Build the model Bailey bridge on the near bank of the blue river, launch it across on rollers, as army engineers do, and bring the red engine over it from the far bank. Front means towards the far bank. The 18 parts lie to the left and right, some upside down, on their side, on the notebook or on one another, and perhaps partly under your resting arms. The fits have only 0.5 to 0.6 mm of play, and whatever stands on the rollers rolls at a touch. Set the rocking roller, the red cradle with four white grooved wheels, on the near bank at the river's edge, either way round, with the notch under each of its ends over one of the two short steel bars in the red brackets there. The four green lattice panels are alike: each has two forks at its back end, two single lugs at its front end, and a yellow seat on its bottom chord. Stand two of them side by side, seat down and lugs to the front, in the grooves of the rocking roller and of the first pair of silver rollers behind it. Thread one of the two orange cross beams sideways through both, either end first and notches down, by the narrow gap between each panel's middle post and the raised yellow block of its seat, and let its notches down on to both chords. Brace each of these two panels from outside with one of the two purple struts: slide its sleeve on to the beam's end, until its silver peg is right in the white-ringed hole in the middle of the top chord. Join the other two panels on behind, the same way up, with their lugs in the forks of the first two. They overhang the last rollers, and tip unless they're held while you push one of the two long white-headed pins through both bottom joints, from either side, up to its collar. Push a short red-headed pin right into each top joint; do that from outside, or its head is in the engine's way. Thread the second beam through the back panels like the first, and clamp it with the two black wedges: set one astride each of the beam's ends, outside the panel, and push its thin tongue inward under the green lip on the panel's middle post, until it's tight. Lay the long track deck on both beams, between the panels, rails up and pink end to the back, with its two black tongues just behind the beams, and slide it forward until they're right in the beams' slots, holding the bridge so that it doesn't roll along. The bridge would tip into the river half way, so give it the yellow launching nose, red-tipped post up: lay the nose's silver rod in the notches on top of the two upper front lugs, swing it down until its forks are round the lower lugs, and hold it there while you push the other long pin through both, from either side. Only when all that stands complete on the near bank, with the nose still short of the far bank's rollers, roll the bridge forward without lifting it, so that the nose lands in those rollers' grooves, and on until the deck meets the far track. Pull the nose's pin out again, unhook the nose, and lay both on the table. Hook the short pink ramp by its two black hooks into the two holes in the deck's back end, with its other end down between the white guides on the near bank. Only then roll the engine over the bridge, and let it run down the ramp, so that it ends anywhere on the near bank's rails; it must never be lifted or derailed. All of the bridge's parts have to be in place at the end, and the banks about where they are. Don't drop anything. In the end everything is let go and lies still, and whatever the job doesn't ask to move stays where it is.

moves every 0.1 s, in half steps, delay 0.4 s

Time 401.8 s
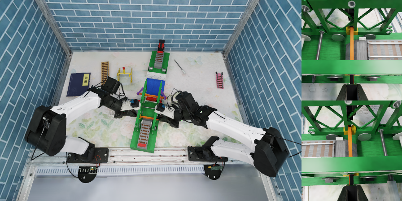C560 R517694332429569514520500598013 L486695337572568489484501401014

R490498501 L510502502
R487498501 L511502501500502500490
R486500502498496501490 L511502501
R484500500 L513502499
